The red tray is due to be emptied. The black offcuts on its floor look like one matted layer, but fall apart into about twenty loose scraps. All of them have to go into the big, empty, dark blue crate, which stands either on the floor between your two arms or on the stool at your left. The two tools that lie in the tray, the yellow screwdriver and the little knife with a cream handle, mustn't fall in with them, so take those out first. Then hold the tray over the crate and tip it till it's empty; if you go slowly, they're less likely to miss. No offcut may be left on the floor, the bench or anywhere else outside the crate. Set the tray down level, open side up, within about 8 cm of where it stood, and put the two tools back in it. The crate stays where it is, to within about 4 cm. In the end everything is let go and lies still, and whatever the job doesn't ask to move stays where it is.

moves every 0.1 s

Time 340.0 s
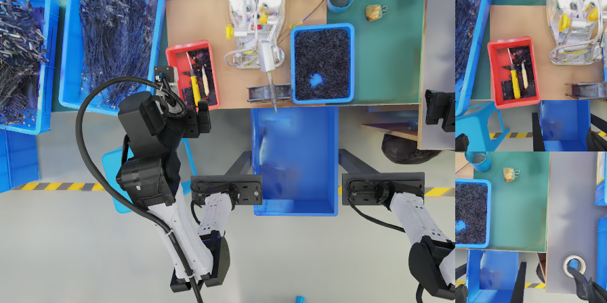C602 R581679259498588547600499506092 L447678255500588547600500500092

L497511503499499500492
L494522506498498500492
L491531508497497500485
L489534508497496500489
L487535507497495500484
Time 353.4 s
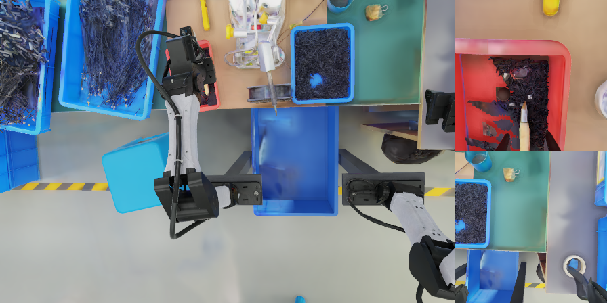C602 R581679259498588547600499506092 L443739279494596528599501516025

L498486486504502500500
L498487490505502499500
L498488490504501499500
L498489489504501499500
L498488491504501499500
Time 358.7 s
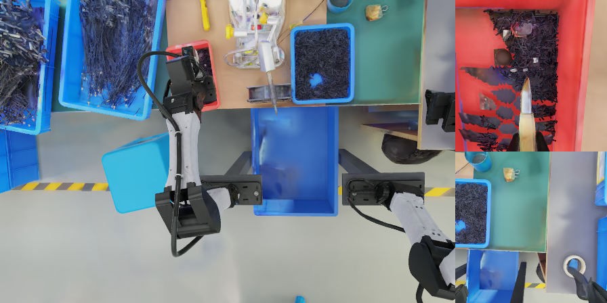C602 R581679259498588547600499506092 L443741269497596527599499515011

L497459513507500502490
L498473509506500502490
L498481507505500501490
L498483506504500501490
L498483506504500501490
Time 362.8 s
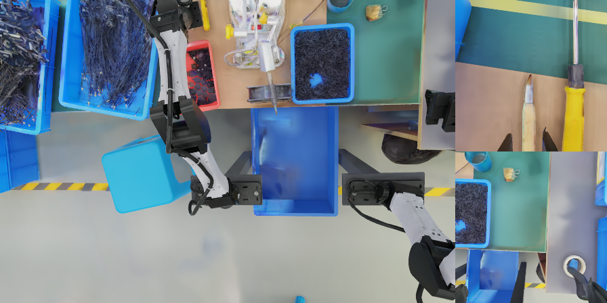C602 R581679259498588547600499506092 L432750320495593536599500515022

L501517493496499499500
L501508496
L500488499
L499472501
L499452502
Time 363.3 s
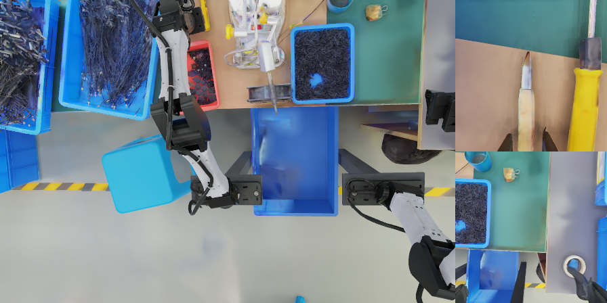C602 R581679259498588547600499506092 L433755315497596527599499515022

L497431509506500501500
L494430502510500502500
L493434492514500502500
L493448477515500501500
L490463467515500500500
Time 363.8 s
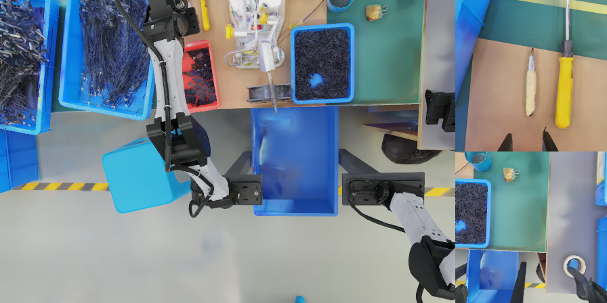C602 R581679259498588547600499506092 L432739311495593536599499517022

L489476461513501499505
L492482459512502499505
L494482461513503499505
L495480462513503499500
L495479462514504499500
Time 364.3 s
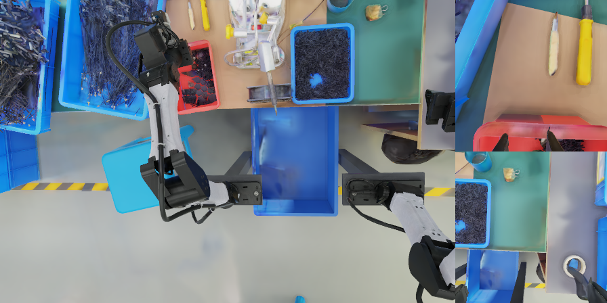C602 R581679259498588547600499506092 L427738294495588547598495519028

L495481463514504500500
L496482463514504500505
L497483464514505500505
L499484477511505500500
L500484481510505500500
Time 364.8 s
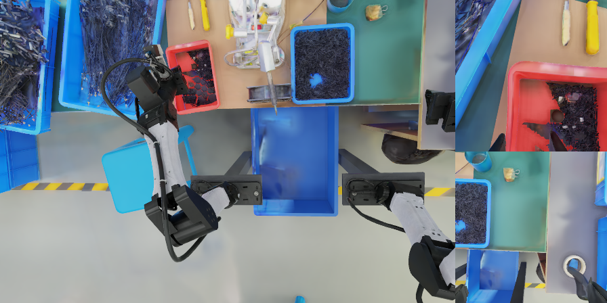C602 R581679259498588547600499506092 L423736279496581558598491520032

L500485483510505501500
L499485480510504501500
L500484487509504501500
L500485490508505501500
L500486492508505501500
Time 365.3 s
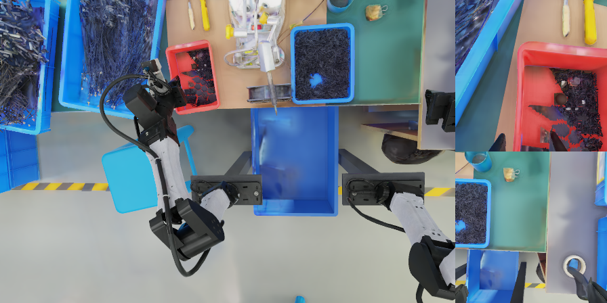C602 R581679259498588547600499506092 L422736271497578563598489519032

L500486492508504502500
L501486493508504502500
L500486494507504502500
L500486494507504502500
L500486494507504502500
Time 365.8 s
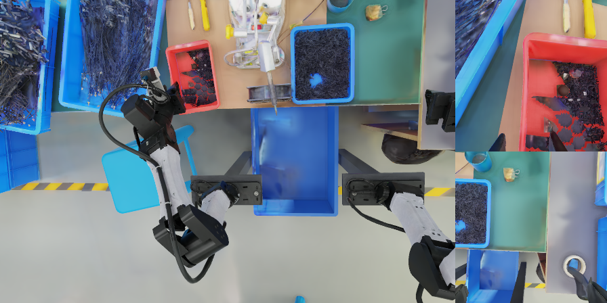C602 R581679259498588547600499506092 L421736267497575566598488518032

L500486496507504502500
L500487499506504502500
L501487501505504502500
L501487502505503502500
L501487502505503502500
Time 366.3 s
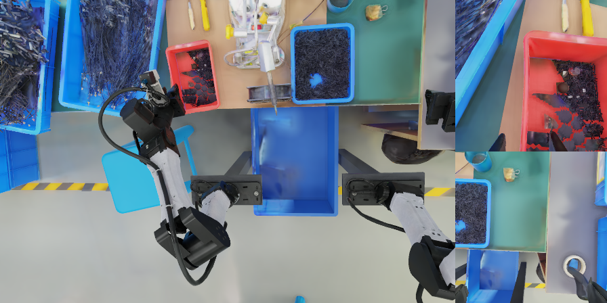C602 R581679259498588547600499506092 L421735266498574567598487517032

L501487502505503502500
L500490502504503502500
L500495501
L500498500
hold
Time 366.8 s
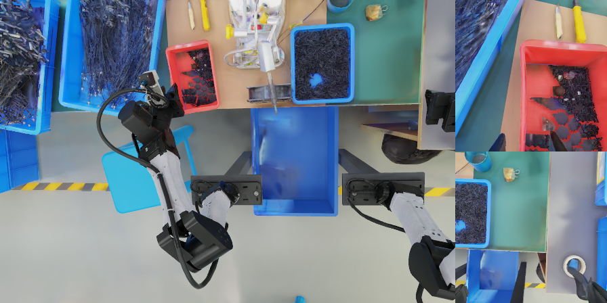C602 R581679259498588547600499506092 L421733267499571570598488514032

hold
hold
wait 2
L499511503
L499521506
L500532505
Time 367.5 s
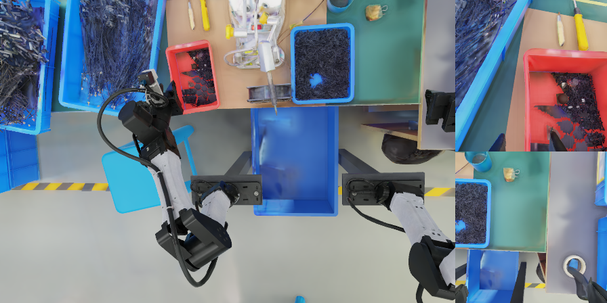C602 R581679259498588547600499506092 L420732268497568573599490513032

L503539502496499497500
L503536501496499497500
L503532501496499497500
L503525501496499497500
L503520501496499497500
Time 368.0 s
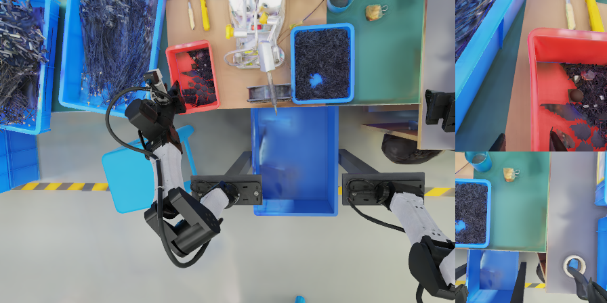C602 R581679259498588547600499506092 L419743269498569572599490513032

L503514501497499498500
L503512501497499498500
L504510500497499498500
L504510500497499498500
L504510500497499498500
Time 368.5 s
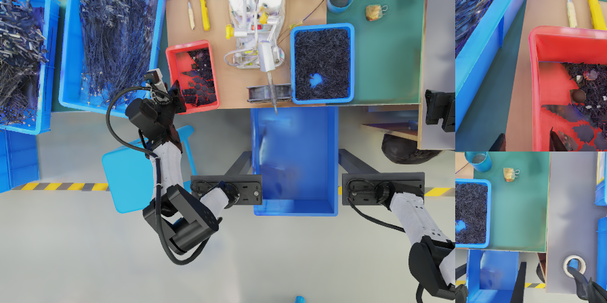C602 R581679259498588547600499506092 L419744270498569572599490513032

L504510500497499498500
L503508499497499498468
L501504499498499499468
L500502500499499500489
L500502499499500500495
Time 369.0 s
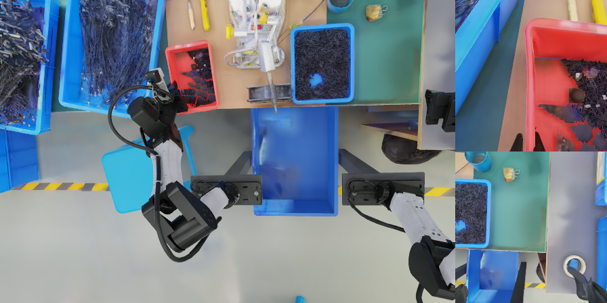C602 R581679259498588547600499506092 L420746270498570571598488514006

L500502499499500500495
L500502499499500500495
L500490496
L499477492
L498458488
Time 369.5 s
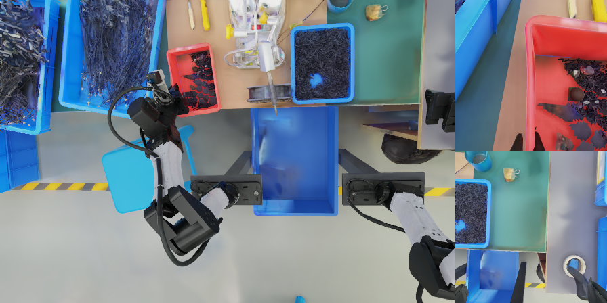C602 R581679259498588547600499506092 L422746266500574567598486515006

L494442490503501503495
L487428494508501505495
L483417500512501508495
L485415500513502507495
L490417498512503506495
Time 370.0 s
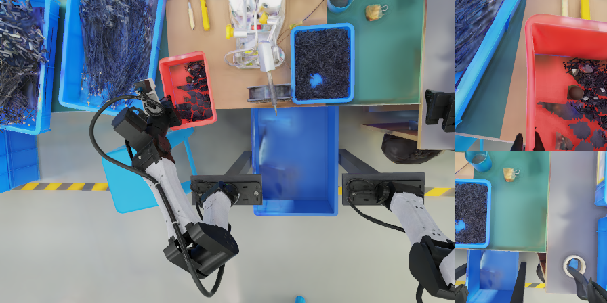C602 R581679259498588547600499506092 L421728258499578562597486518006

L491422498512503505495
L493425499512504505495
L495441502512504505495
L497457506511504505495
L499469506510503503495
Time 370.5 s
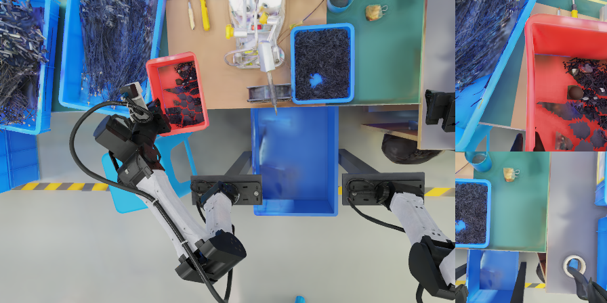C602 R581679259498588547600499506092 L418714256498577564598488517006

L500472506509503502495
L499472506510503502495
L499472507510503503495
L500475506508502503495
L501483505506502502495
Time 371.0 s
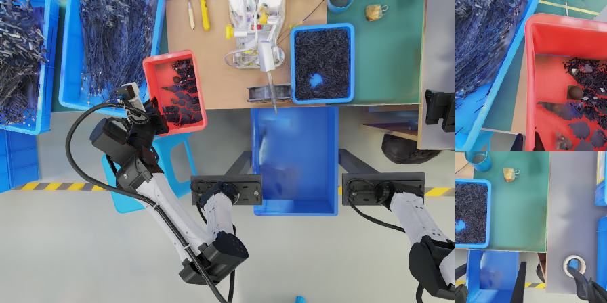C602 R581679259498588547600499506092 L418708257498573569598489515006

L500491503503501501495
hold
hold
hold
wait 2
L510489496500499499495
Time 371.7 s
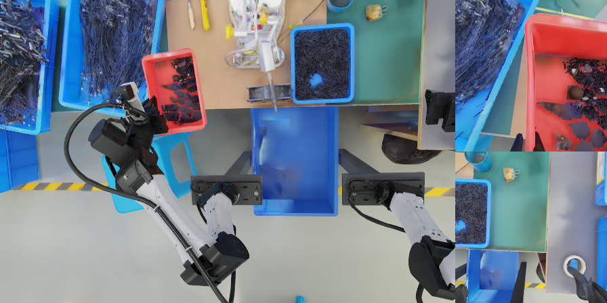C602 R581679259498588547600499506092 L419707258499571570598488514006

L522478493499498498495
L537467488499498497495
L544461486499497497495
L548464482498497497495
L547469481497497496495
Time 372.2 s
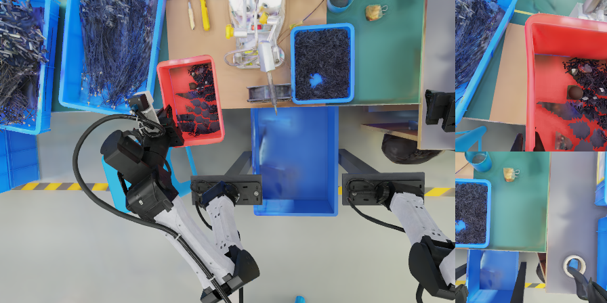C602 R581679259498588547600499506092 L435692251502572570598486512006

L541478481496497497495
L535484481495497497495
L530490482494497498495
L530494481494498498495
L530496479493499499495
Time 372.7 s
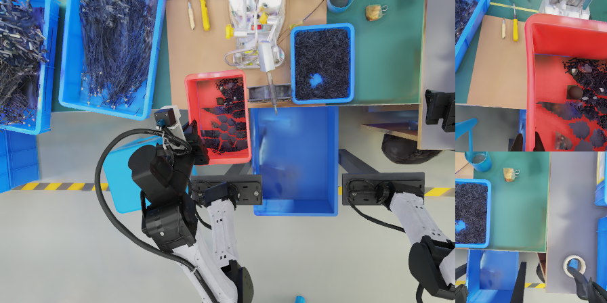C602 R581679259498588547600499506092 L453683242508574567598484507006

L529497478493499499495
L527500477493500500495
L525503476493500500495
L524511474490502500495
L523514473489503500495
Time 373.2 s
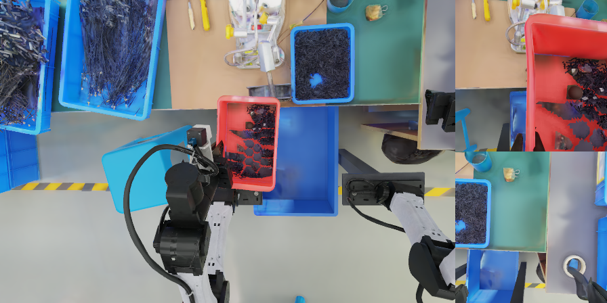C602 R581679259498588547600499506092 L468682231517579559598482495006

L521514474490503501495
L520518476490502501495
L519522476489502502495
L517527477487501502495
L515534479485499504495
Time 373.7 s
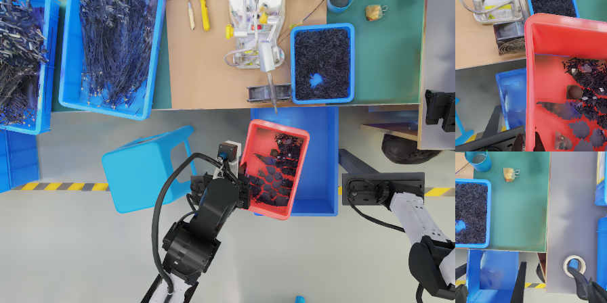C602 R581679259498588547600499506092 L479686220528584547596479481006

L515538480483497506495
L515540481483496507495
L515541482482494508495
L516541482481493509495
L516539481482492510495
